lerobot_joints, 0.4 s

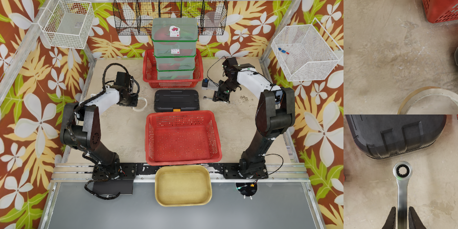R joints 10 103 79 -56 -17 -62, 352 -190 100, 10 32 -94, 96 -28 1, 16. L joints -9 90 55 -30 0 1, 353 249 72, 41 -7 -91, -17 -99 0, 10. Camera -185 27 887, 49 1 -87, 0 -100 -1
{"right_j1.pos": 10.2, "right_j2.pos": 103.2, "right_j3.pos": 79.0, "right_j4.pos": -56.3, "right_j5.pos": -17.5, "right_j6.pos": -62.2, "right_grip.pos": 17, "left_j1.pos": -9.0, "left_j2.pos": 90.3, "left_j3.pos": 55.0, "left_j4.pos": -29.8, "left_j5.pos": 0.0, "left_j6.pos": 0.6, "left_grip.pos": 10}

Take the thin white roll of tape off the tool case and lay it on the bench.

{"right_j1.pos": 5.9, "right_j2.pos": 105.4, "right_j3.pos": 69.2, "right_j4.pos": -46.6, "right_j5.pos": -18.7, "right_j6.pos": -68.9, "right_grip.pos": 3, "left_j1.pos": -8.8, "left_j2.pos": 95.6, "left_j3.pos": 48.2, "left_j4.pos": -16.1, "left_j5.pos": 0.4, "left_j6.pos": 1.0, "left_grip.pos": 0}
